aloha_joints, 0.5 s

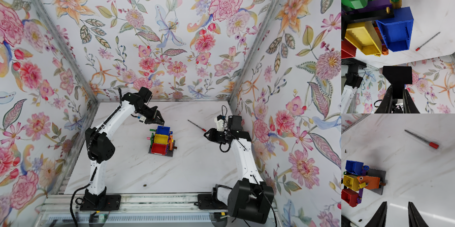R joints -12 71 57 -48 -32 5, 300 -277 189, 50 43 -75, 0 -86 -50, 31. L joints -27 125 127 -73 39 -108, 375 -11 221, -7 -67 -74, 96 -23 13, 17. Camera -120 -61 901, 64 0 -77, -1 -100 0
[-0.479, 2.176, 2.211, -1.273, 0.683, -1.891, 0.18, -0.217, 1.236, 0.991, -0.839, -0.558, 0.079, 0.33]

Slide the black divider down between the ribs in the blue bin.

[-0.431, 2.187, 2.105, -1.174, 0.827, -1.945, 0.00, -0.217, 1.236, 0.991, -0.839, -0.558, 0.079, 0.34]
